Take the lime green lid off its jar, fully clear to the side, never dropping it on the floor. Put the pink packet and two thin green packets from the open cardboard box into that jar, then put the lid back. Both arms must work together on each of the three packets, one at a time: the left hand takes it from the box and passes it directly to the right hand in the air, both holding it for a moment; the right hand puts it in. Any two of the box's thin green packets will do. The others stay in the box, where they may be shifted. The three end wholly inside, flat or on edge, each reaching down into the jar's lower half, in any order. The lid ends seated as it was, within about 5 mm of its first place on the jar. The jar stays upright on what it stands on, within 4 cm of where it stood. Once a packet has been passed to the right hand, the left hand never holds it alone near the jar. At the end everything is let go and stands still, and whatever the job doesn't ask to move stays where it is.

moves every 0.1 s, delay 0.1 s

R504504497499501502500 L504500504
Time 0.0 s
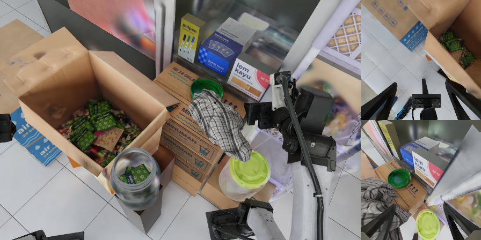C560 R570645351485555582598500517092 L396645321492589544599501515092

R508509495497501504500 L509501509
R515521487493502510492 L520502520501500501500
R518530481491501515492 L529503529
R519541474490500521487 L539505538502496502500
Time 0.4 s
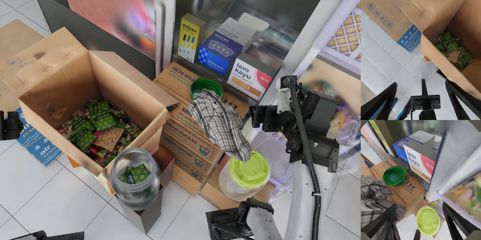C560 R576650348488560579599507510086 L401646325493589544599502512092

R517546471491499525491 L544507543502493503500
R512549469494498527487 L546507546504490504500
R508550471497498528491 L545505547506488504500
R507550471500499527487 L542507546508486504500
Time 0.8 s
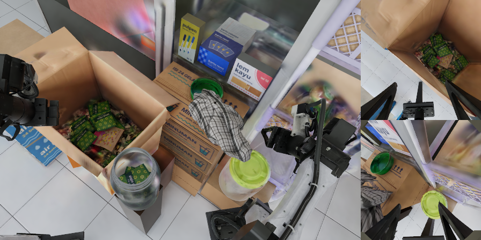C560 R585669336478569569593535495069 L419652339492590543599505509092

R508549472502500526491 L540512545509485503500
R512548473504501525487 L535524541507484502500
R516549474504502524491 L532532537506483501500
R520550474505503524491 L526543530504482500500
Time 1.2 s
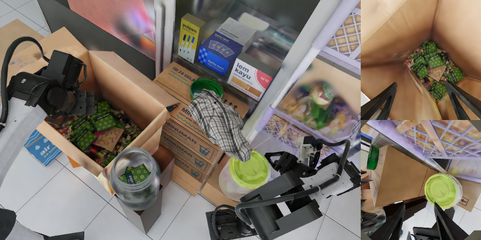C560 R590689324458563566572567482053 L435661352484588545598508517092

R522552474504503524495 L522554524502482500500
R520555476504503525500 L516564517499483500500
R520559478504502525500 L514569513499483499500
R523554484504501520500 L511562509500485499500
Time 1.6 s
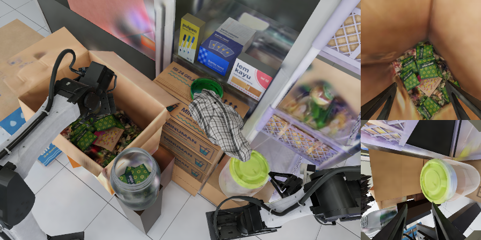C560 R595708315443543570539589477046 L443680361479588543595507531092

R522550489504501516500 L509555505501486498500
R517537494503501510500 L506538503501489499500
R512527498502501507500 L504527502501491500500
R508514499 L502513502502494500500
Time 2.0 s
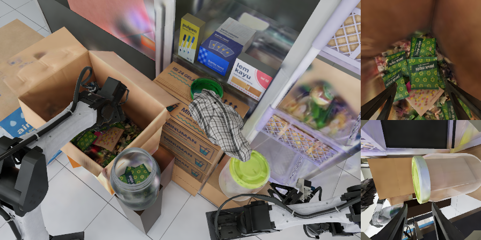C560 R600723312436526572516596479046 L446697363476589539591506542092

R507507500 L501506502502496501500
R505503500 L500503501
R505503500 L501502502
R504502500 L501502501
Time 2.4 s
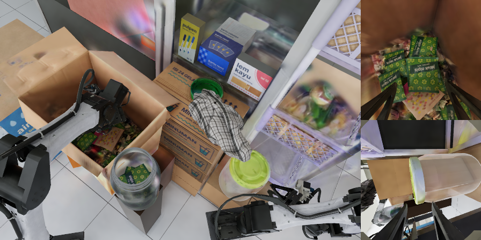C560 R601725312436525573514597479046 L446699363475589539589505545092

R504502500 L501502501
R503502500 L501502501
R502501500
hold
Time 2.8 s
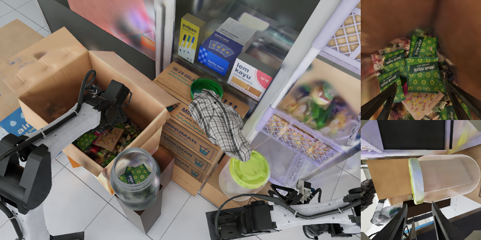C560 R602726311436525573516597480046 L447700363474588540589506546092

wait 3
R499500502
R497500503
R494500507500501500500
R491500510500502500500
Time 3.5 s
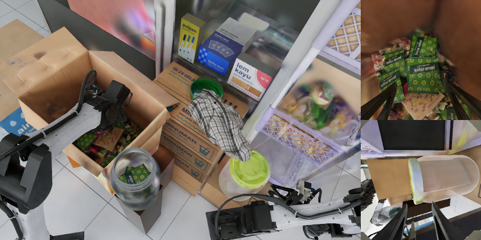C560 R602726312437525573516597480046 L446700363473588540589506546092

R488499513500503501504
R486497516
R489496515
R492495513
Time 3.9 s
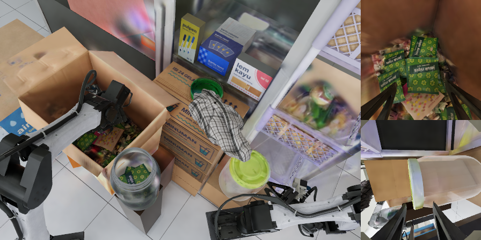C560 R599727315437525574515597481049 L446700363473588540589506546092

R496495510
R497495507
R498496506
R498496505
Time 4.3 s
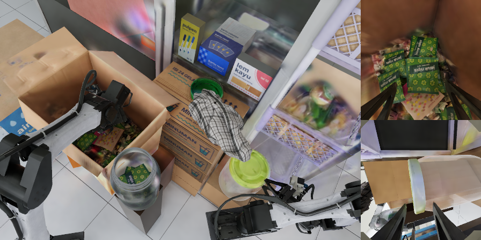C560 R597727317438524574514597480049 L446700363473588540589506546092

R498496504
R498496504
R498496504500501499495
R499496503500500499495
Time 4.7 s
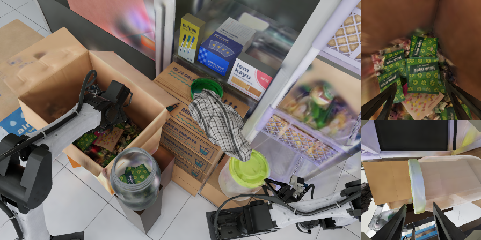C560 R597727317438525575515597480048 L446700363473588540589506546092

R499497502500500500492
R499499501500500500492
R499499500500500500492
R500500500500500500492
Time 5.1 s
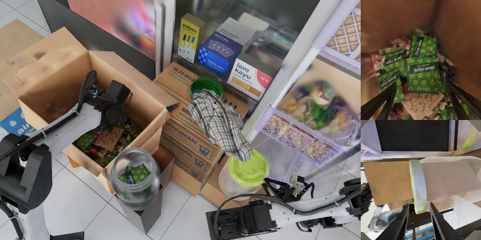C560 R597726318438525575515597480038 L446700363473588540589506546092

R500500500500500500492
R500500500500500500492
R500500500500500500492
R500500500500500500492
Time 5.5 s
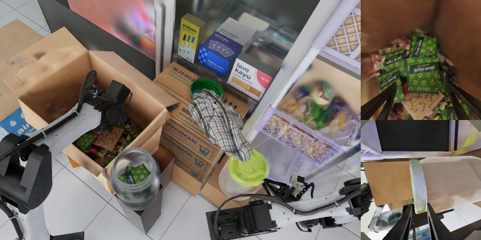C560 R597726318439525575515597480026 L446700363473588540589506546092

R500500500500500499492
R500500500500500499492
R500498499500500500495
R501496499499500500495
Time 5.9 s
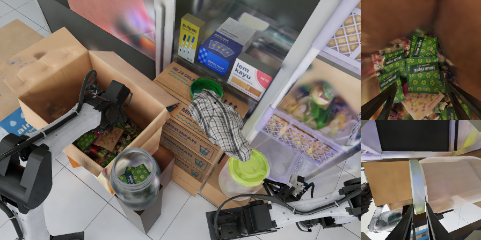C560 R597726318439525575515597480023 L446700363473588540589506546092

R501490499500500500506
R501484498
R501481498
R501481497
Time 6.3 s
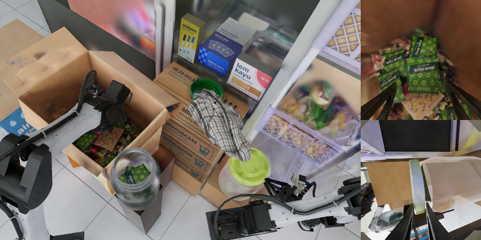C560 R597722318439525575515597480023 L446700363473588540589506546092

R501485497
R500489497
R499494497
R499496497
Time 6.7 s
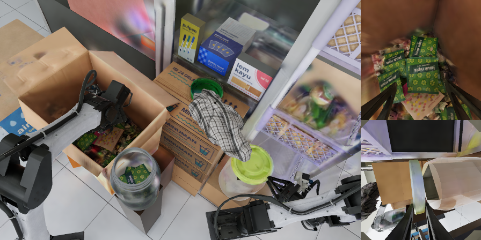C560 R598718318439525575516597480023 L446700363473588540589506546092

R499497497
R499498497
R499498497
R499498497
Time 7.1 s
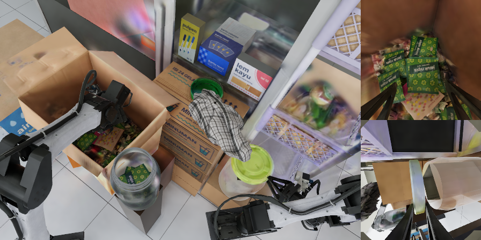C560 R598717318439525575515597480023 L447700363473588540589506546092

R499499497
R500500498
hold
hold
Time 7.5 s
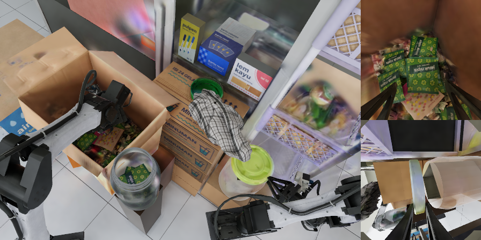C560 R597717317438525575515597480023 L447700363473588540589506546092

hold
hold
hold
R500494499498501499500 L501500500
R500489498496502499500 L502499499
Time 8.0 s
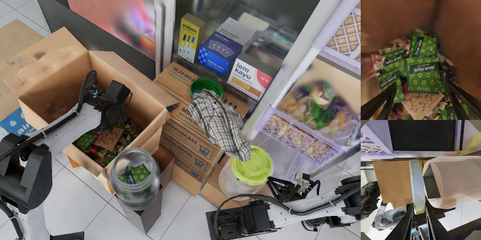C560 R597717317438525575516597480023 L447700363473588540589506546092

R498475496491506498500 L503501499499500500495
R496465495486510499500 L503503499499500500495
R493453494481516499500 L501506501499500501494
R491448493477521500500 L500508503
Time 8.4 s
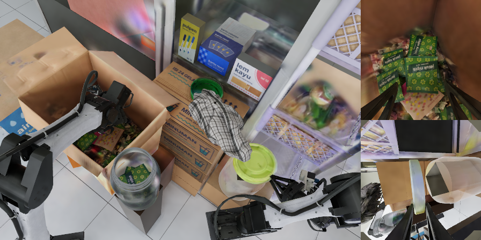C560 R597707316445536576522593472023 L447701363473588539589507545086

R489448494476526501500 L499509505
R489451495476529502500 L498509505
R489453497479533502500 L496508504
R491451497481536502500 L495506502
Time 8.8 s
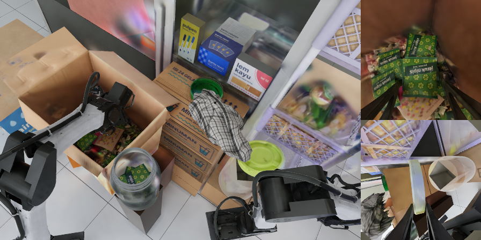C560 R592689314469558575524582447023 L448703364474588540589506545084

R495444498486537499500 L495505501
R495439499491537498500 L496503500
R494436499498535499500 L496502500499500501495
R493434499504535500500 L496502500499500501495
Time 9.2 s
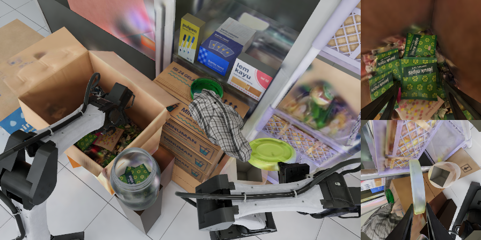C560 R588671313503570571513570430023 L448704364474588540589506545083

R502437503511532502500 L496502500499500501492
R510440507516530503500 L497502500499500501492
R527454515518525508500 L497501500499500500492
R536467519519522512500 L497500500500500500492
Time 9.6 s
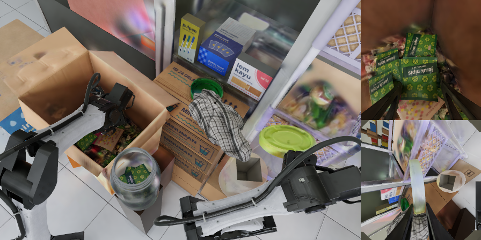C560 R589651315528561574503577436023 L448705364473588539589507545071

R546488524516519517500 L498499500500500500492
R553506530513514520500 L498499500500499500492
R551524533508510522500 L498499500500499500492
R546530534506507520500 L499499500500499500492
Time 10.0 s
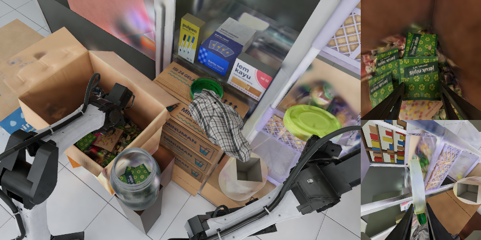C560 R603645323536549580491587451023 L448705364473588539589507545063

R532529529504505516500 L499495500500500500492
R524528524503504512500 L500491499500500500506
R515525517502503509500 L502478496501503500500
R510522512501503506500 L506465494501506499500
